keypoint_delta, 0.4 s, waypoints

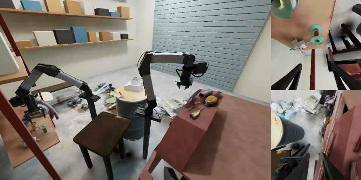R 341 375 707, 17 90 40, 87 5 -49, 34. L -763 624 645, 33 86 -38, 77 -2 64, 80. Camera 592, 0 49 87, 100 0 0

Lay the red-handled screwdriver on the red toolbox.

R460518580483504495498501504 L500500500504500503497500497
